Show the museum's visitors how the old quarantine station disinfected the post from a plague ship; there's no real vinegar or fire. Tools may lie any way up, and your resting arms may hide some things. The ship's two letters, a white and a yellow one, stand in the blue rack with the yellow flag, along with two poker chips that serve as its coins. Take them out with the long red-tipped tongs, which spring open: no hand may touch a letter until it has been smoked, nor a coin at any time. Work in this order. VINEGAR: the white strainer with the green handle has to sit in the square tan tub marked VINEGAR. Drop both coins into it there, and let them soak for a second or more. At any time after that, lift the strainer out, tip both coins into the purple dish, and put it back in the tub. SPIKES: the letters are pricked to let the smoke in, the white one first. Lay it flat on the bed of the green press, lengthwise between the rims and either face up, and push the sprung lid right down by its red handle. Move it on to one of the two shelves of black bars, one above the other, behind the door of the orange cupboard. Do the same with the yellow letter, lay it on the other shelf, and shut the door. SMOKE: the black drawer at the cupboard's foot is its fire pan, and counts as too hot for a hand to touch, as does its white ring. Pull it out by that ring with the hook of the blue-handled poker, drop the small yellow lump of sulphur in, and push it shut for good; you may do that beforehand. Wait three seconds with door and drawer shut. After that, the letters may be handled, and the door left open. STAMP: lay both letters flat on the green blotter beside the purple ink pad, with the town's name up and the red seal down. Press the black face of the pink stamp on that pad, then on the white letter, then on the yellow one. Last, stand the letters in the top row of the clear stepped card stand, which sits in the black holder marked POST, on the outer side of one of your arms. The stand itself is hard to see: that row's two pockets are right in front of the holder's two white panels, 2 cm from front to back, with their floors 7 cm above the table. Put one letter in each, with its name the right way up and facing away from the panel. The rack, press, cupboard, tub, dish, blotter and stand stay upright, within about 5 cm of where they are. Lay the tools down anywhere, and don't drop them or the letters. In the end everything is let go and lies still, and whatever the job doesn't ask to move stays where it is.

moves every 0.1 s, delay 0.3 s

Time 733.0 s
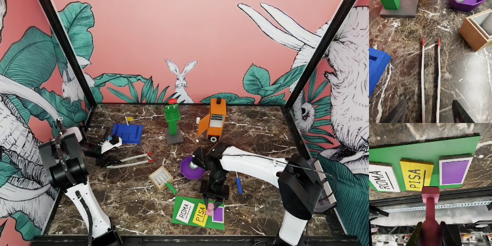C550 R523702313489587453597498475023 L427708370571568517526497404059

R459495506500502503490
R460495507500501503490
R464503506501501505490
R471508505501501505490
R477508506501501505490
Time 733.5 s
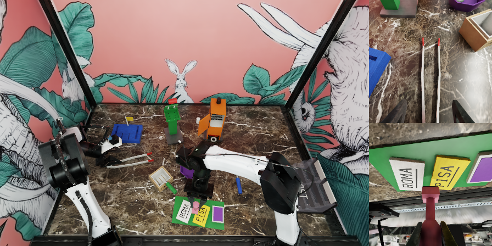C550 R507702315489588454597500475023 L427708370571568517526497404059

R481510506501501505490
R486510505501501505490
R490510503501501505490
R492509502500501504490
R494510501500501503490
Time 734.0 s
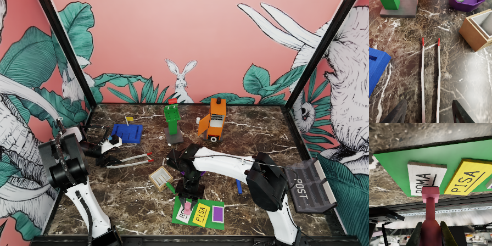C550 R503706315489588453597498475024 L427708370571568517526497404059

R493510501500500504490
R493511501500500504490
R493509501500500503490
R494512501
R495515502
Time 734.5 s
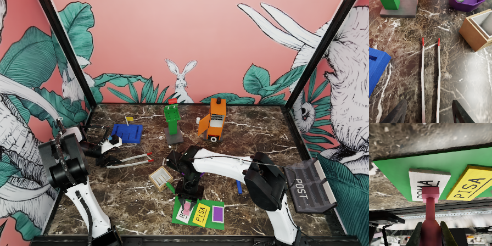C550 R503709315489588453597499475024 L427708370571568517526497404059

R495515502
R495515502
R495515501
R495515501
R495515502
R495515502
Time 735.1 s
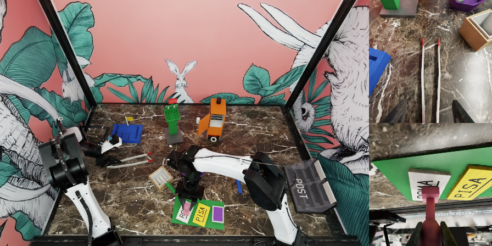C550 R503709315488587452596499474024 L427708370571568517526497404059

R495515501
R495515502
R495515502
R495515501
R495515501
R495495502502499502490
R495474502503499503490
R505470501503498503490
R513467501503498504490
R528474500504499505490
R538483499505499506490
R530490502505499505490
R518500505505499506490
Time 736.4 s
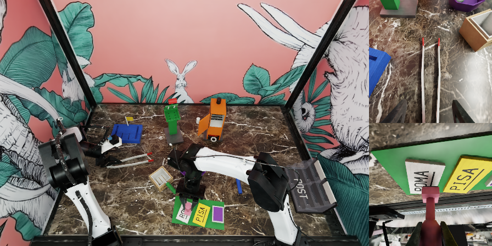C550 R505704314489587452597499475024 L427708370571568517526497404059

R510508506505498507490
R509508505504499506490
R502508507505499506490
R495507510505499507490
R494509509505499506490
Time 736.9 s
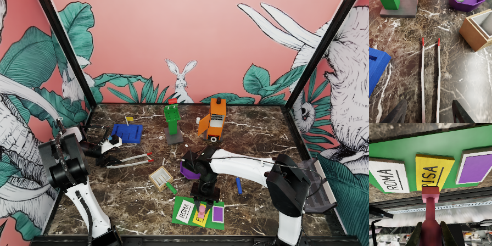C550 R518705311490587451597497474024 L427708370571568517526497404059

R495507509504499505490
R495508508503499504490
R496509508503499504490
R497511507502499503490
R498512506502499502490
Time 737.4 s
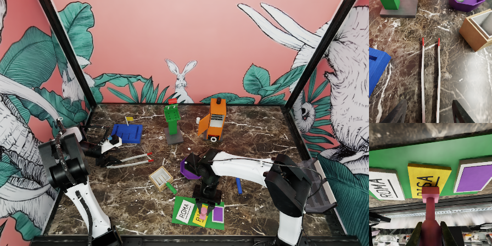C550 R518708311488587452597499475024 L427708370571568517526497404059

R497513505
R497515503501500502490
R497516503
R497515504
R497515504
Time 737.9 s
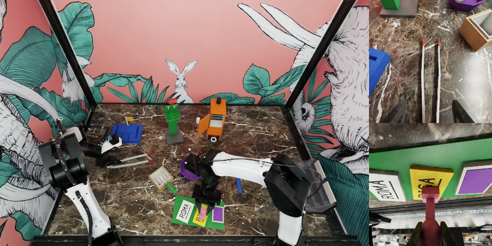C550 R518709311488587452597499474024 L427708370571568517526497404059

R498515504
R497515505
R498515504
R498515504
R498515504
R498515504
R498515504
R498515504
R498496504503499501490
R499477504503499501490
R503469512503503502490
R507462520504506503490
R516469528504512503490
R525478534503516502490
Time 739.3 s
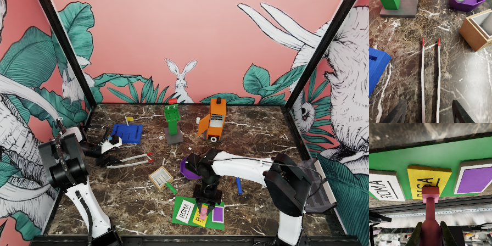C550 R519708311488587451596498474024 L427708370571568517526497404059

R526487532502516501490
R526491532502516501490
R526491532502516501490
R523490531502515502490
R522489534504515503490
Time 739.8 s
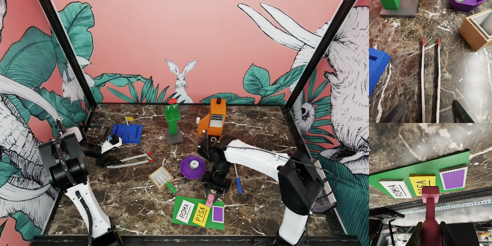C550 R526701322480587455591499458024 L427708370571568517526497404059

R520489536505515503490
R519488539505515503490
R515498535505513503490
R511508530505510503490
R506514523504507503490
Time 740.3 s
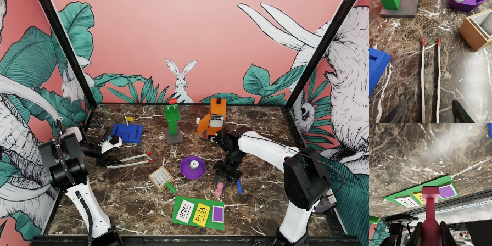C550 R536700334471587459579497439024 L427708370571568517526497404059

R502520516503505502490
R500521510502503502490
R499519508503502502490
R498516508503501502490
R498512509503501502490
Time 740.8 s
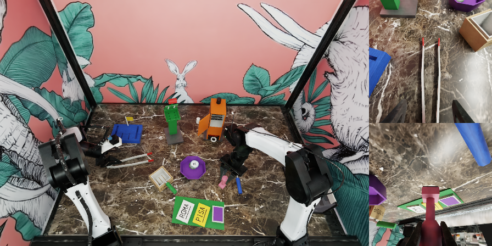C550 R541704341467587464572499431024 L427708370571568517526497404059

R498511508503501502490
R498511506503501502490
R498511505
R498511505502500502490
R498508506
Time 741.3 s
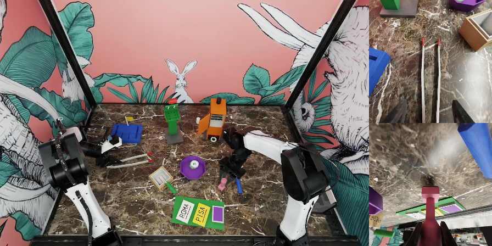C550 R541709341467587464572499430024 L427708370571568517526497404059

R498506506
R498503506
R498503506
R499502506
R499502505
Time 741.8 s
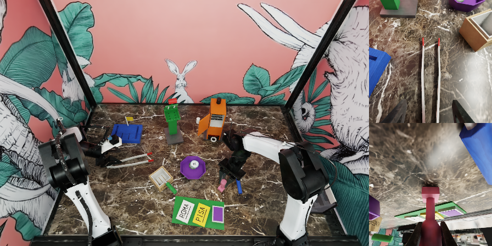C550 R541711341467587464572499430024 L427708370571568517526497404059

R499502504
R499501503
R499501502
R499501502
hold
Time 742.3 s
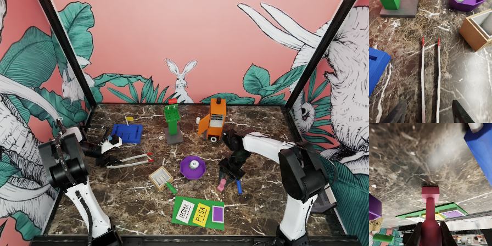C550 R541711341466587465572500430024 L427708370571568517526497404059

hold
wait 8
R500501501500500499532
R500501501501500499532
R501500500500500499521
R502498497
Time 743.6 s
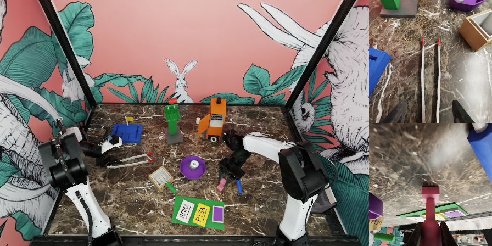C550 R540712342465587466572501430029 L427708370571568517526496404059

R502497496
R502497496
R506482497
R509467498
R509453503501499500500
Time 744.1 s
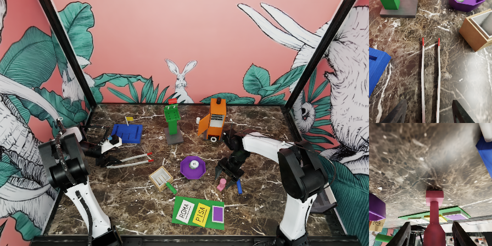C550 R540713343465588467572502430054 L427708370571568517526496404059

R508442511505497502500
R501451506507491502500
R495464497507485501500
R489481489507480501505
R483489487508477501505
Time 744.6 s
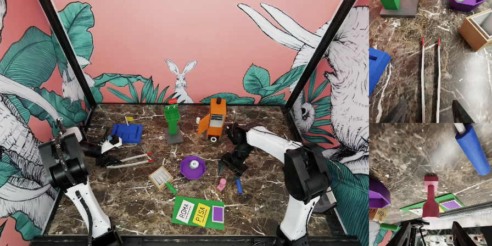C550 R542700345466588468573503431054 L427708370571568517526496404059

R480493490509475502505
R480494494511475503500
R479495496511475503505
R479498497511475503500
R477499498511474504500
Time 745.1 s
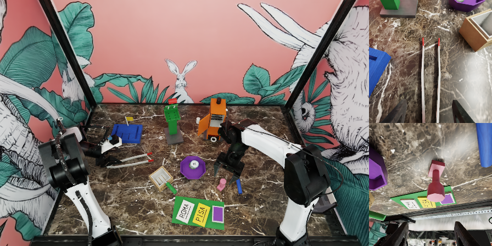C550 R537698340475590465589507454061 L427708370571568517526496404059

R476501499511474504500
R476502499511474503505
R476501499511475504505
R475500499511475504506
R475499499511475504500
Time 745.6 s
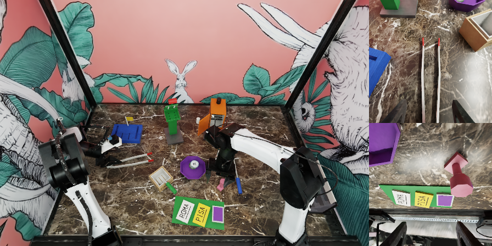C550 R530699335485593467598511485067 L427708370571568517526496404059

R474499499511474504505
R474499499511474504500
R474499499511474504500
R474499499511474504500
R474499498511474505505
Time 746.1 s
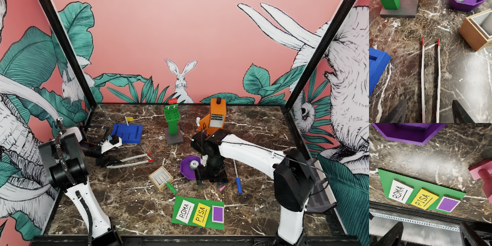C550 R522700331492596472597513518075 L427708370571568517526496404059

R473499498511474505505
R473499498511474505506
R471498499511474505500
R471498498511474505505
R471498498511474505500
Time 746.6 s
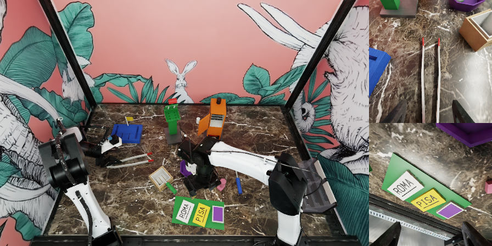C550 R515701327498598479588512547081 L427708370571568517526496404059

R471498498511474505500
R471498498511474505500
R470498498511475505506
R469498498511475506506
R468501498511477506505
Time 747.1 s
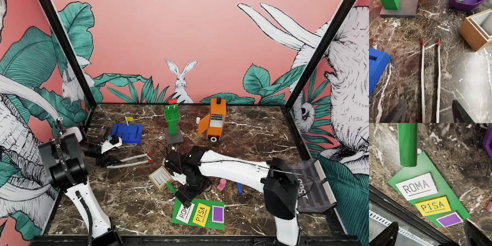C550 R506701322501599489565508576086 L427708370571568517526496404059

R469503499510479507500
R474502502508486506500
R481505504505492505500
R487507504504496504500
R490509503503497503500
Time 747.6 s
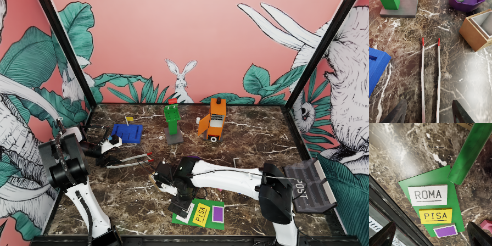C550 R499703319501600498542502591093 L427708370571568517526496404059

R493511501502498502500
R495512500
R495512499
R495511499501499501500
R494511499
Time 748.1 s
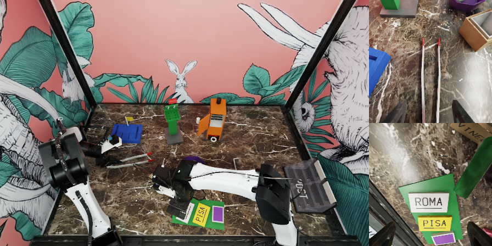C550 R498706319499600499540501592093 L427708370571568517526496404059

R493508500
R494506500
R493504500
R494503500
R494503500
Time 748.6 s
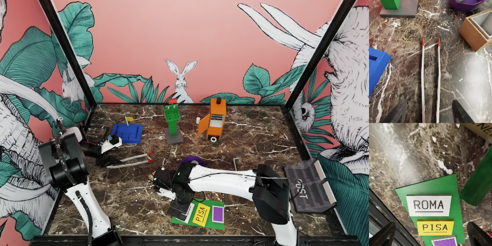C550 R498709319500600499539501592093 L427708370571568517526496404059

R495503500
R495502500
R497502500
hold
hold
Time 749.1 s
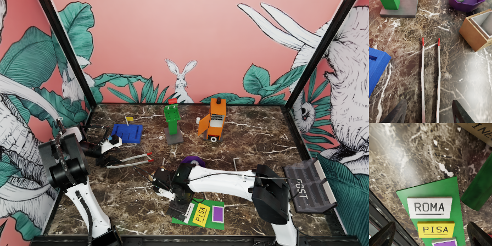C550 R497710319499600500539501592093 L427708370571568517526496404059

hold
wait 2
R500507500
R499515501
R499520501
R498520501
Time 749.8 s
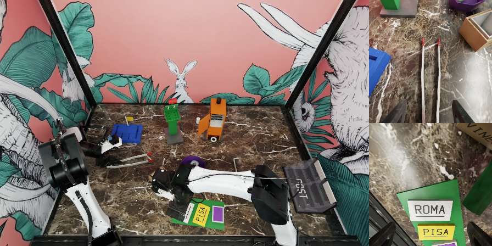C550 R496710319499600500539500592093 L427708370571568517526496404059

R497515501
R496508502
R496506501500499502500
R497506501
R499508500
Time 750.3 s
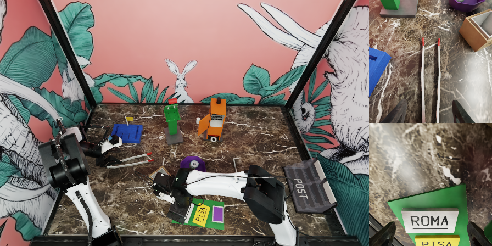C550 R497717319500600500539500592093 L427708370571568517526496404059

R500509500499499500500
R500509499
R500506500
R500503500
hold
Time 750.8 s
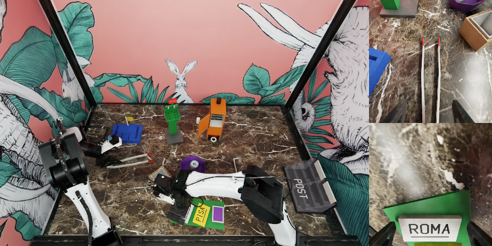C550 R497720319500600500538500592093 L427708370571568517526496404059

hold
hold
hold
hold
R499500500500500500479
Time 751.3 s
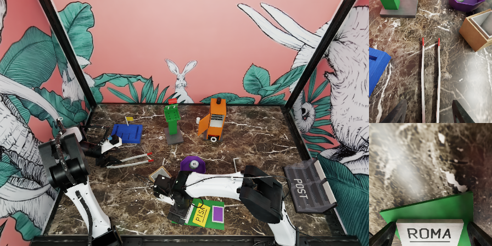C550 R497721319500600500538500593093 L427708370571568517526496404059

R500500500500500500479
R500500500500500500489
R500500500500501500494
R500500500500500500494
R500500500500501500494
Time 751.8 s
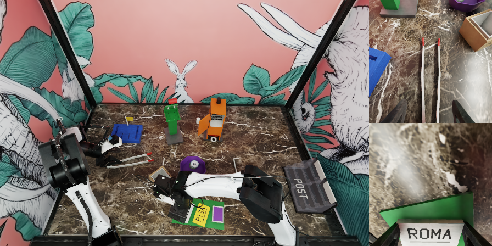C550 R497721319500600500537500593079 L427708370571568517526496404059

R500500500500501500504
hold
R499492500
R499484500
R499484500
R497484501
R496486501
R496487501
R495488501
R495488502
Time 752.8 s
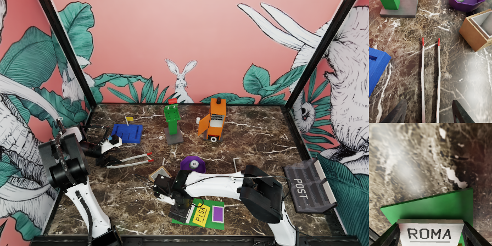C550 R498720318502600499537500593079 L427708370571568517526496404059

R495489502
R497490501
R498492500
R499494500
R498495501
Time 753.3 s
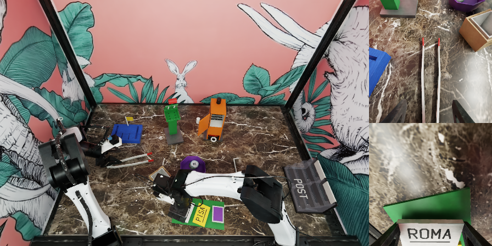C550 R497719319501600499538500593079 L427708370571568517526496404059

R498497500
hold
hold
hold
R502486502501501499500
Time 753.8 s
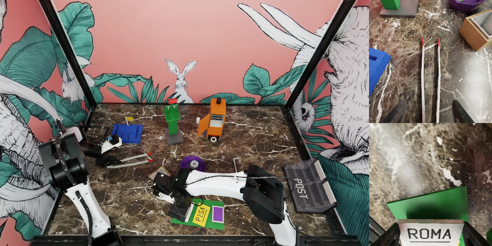C550 R497717319500600500538500592079 L427708370571568517526496404059

R504471503502502498500
R516468511504508497500
R529473519506514495500
R532487517505513493500
R537495522506516491500
R541499523507518490500
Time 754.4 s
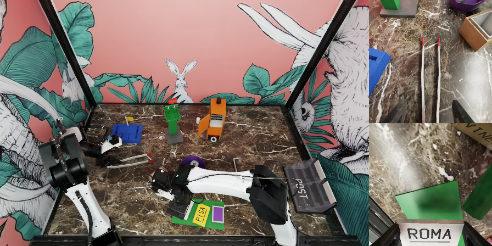C550 R497709320498600501541499591079 L427708370571568517526496404059

R536501519507515491500
R538497522508517491500
R538494525509518492500
R535498521508515492500
R538497523509517491500
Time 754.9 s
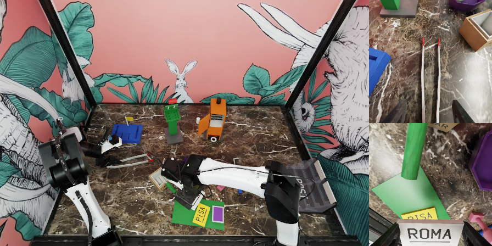C550 R508702328504599509559490580079 L427708370571568517526496404059

R540496524509518491500
R535498520508515492500
R539496522509517491500
R542495522510519491500
R536498517508515491500
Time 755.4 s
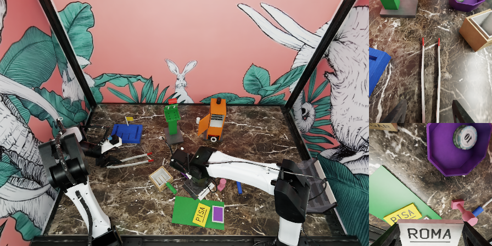C550 R517698336510598516573482566079 L427708370571568517526496404059

R541497518509517491500
R543496519510518491500
R537499514508515491500
R541497516509517491500
R544496516510518490500
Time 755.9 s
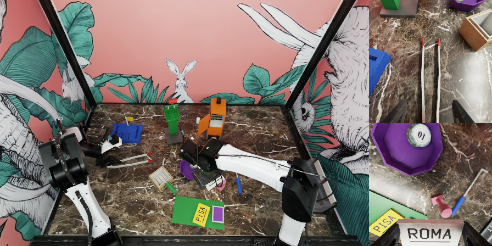C550 R529694345519595524585472546079 L427708370571568517526496404059

R538499512508515491500
R542497513510516490500
R545496512511518490500
R538499509509514491500
R543497510510516490500
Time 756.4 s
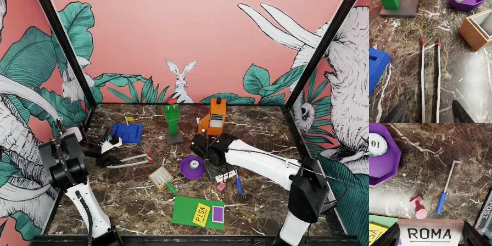C550 R539690350527592528590466526079 L427708370571568517526496404059

R546496510511518490500
R539498507509515490500
R543497507510516490500
R546496507512518489500
R539498505509514490500
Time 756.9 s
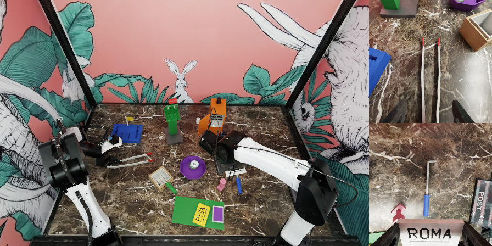C550 R552687354536588531592461503079 L427708370571568517526496404059

R542496505511516489500
R545495504512517489500
R553495502513520487500
R557493502515522487500
R555492499516521486500
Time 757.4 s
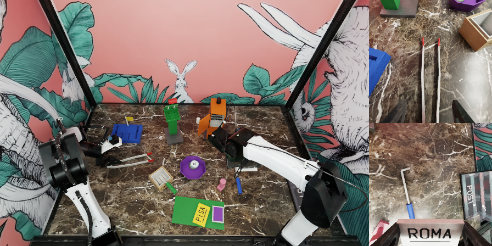C550 R565684356547582533588458478079 L427708370571568517526496404059

R554492497516521486500
R553492495517521486500
R553492495518521485500
R552492493518520485500
R551492493519520485500
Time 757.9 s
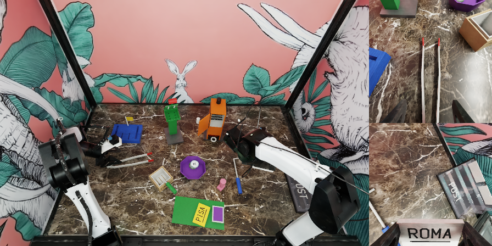C550 R584681355563572531574458448079 L427708370571568517526496404059

R549492491520520484500
R548493490520519484500
R546494487519518483500
R545494484519518482500
R543494482519518481500
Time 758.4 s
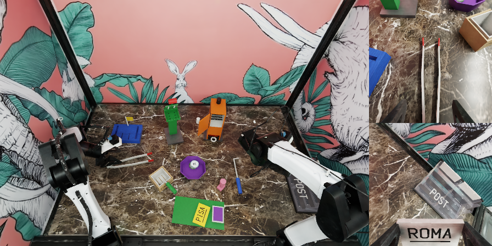C550 R602679351577559525552465422079 L427708370571568517526496404059

R542495480519517481500
R540496477519517480500
R538495475519516480500
R537496476518515479500
R536497477517514479500
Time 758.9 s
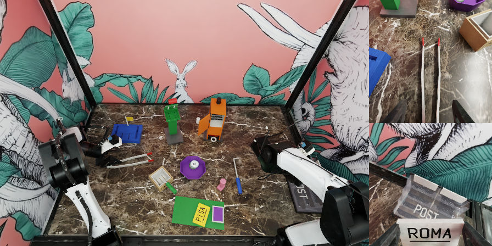C550 R616678343588545516529477407079 L427708370571568517526496404059

R536498477514513480500
R533499479511512482500
R524498485507508485500
R521499493503504487500
R520501497500501489500
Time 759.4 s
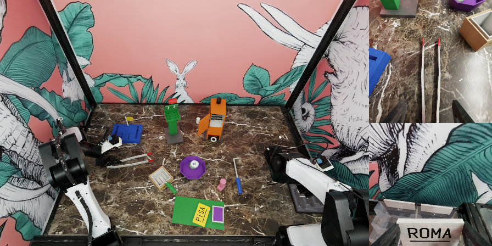C550 R631680331596528501502497400079 L427708370571568517526496404059

R521501496498501490500
R518499500497501491500
R512497503496501492500
R510500502496502493500
R509503499496502494500
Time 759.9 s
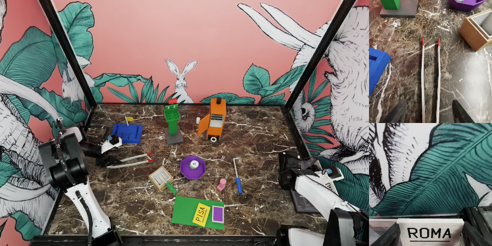C550 R637681328597523500499503400079 L427708370571568517526496404059

R509506496496503495500
R509507496496503495500
R508507496497503496500
R507508496497503497500
R505508496497502498500
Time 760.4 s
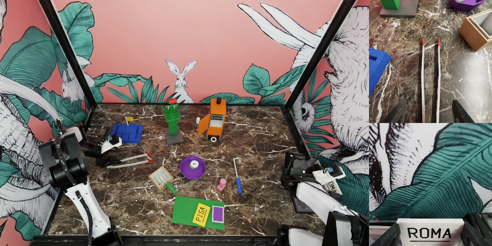C550 R641681329598520501500502400079 L427708370571568517526496404059

R503507496497502498500
R502508495496502498500
R502508495496502498500
R501509494496502499500
R501506495497502499500
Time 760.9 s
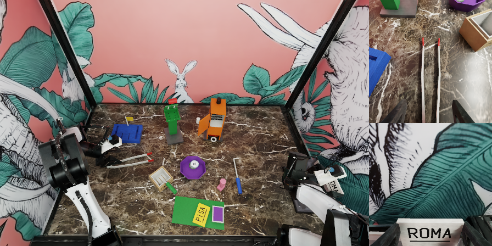C550 R642681330598518500500503400079 L427708370571568517526496404059

R501502496
R501500497
R500500497
R500499498
R500498498
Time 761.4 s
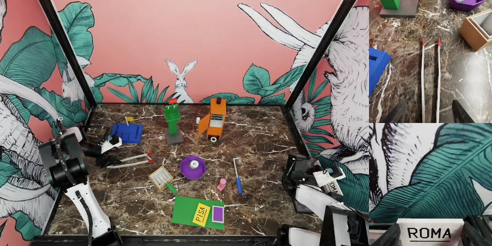C550 R643684329598518499499500400079 L427708370571568517526496404059

hold
hold
hold
hold
R500504500
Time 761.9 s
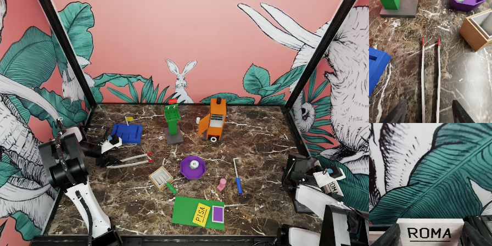C550 R643684329599517498498500400079 L427708370571568517526496404059

R501507501501500499500
R501511500
R501513501501501498500
R501511502503501498500
R501510503503501498500
R500507502504500499500
R500506502503500499500
